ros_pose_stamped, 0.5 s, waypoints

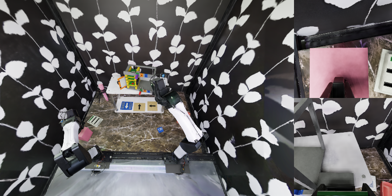R 368 -155 437, 89 -14 -43, -16 -99 0, 49. L 164 491 132, 8 47 -88, 99 -17 -1, 14. Camera -125 -57 908, 64 0 -77, 2 -100 2
right_pose: {position: {x: 0.3679, y: -0.1546, z: 0.4365}, orientation: {x: 0.842, y: -0.068, z: 0.534, w: 0.042}}
right_gripper: {position: 0.0491}
left_pose: {position: {x: 0.1640, y: 0.4915, z: 0.1320}, orientation: {x: -0.743, y: -0.623, z: -0.184, w: 0.159}}
left_gripper: {position: 0.0139}

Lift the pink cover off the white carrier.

right_pose: {position: {x: 0.3500, y: -0.1362, z: 0.4253}, orientation: {x: 0.867, y: -0.083, z: 0.492, w: 0.003}}
right_gripper: {position: 0.0066}
left_pose: {position: {x: 0.1646, y: 0.4904, z: 0.1309}, orientation: {x: -0.743, y: -0.625, z: -0.181, w: 0.156}}
left_gripper: {position: 0.0399}
